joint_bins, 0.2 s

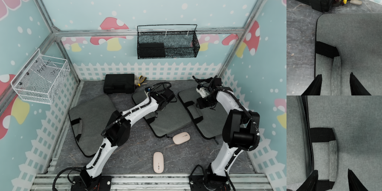R joints -8 108 85 -48 -9 -23, 430 -340 98, 34 10 -93, 27 -96 0, 46. L joints -48 137 126 -63 -36 -67, 426 -9 99, 57 24 -79, 41 -91 2, 47. Camera -124 36 886, 63 0 -78, 0 -100 0

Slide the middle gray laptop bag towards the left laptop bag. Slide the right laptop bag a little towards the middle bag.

127 128 128 128 128 128 128 128 127 127 128 129 128 127
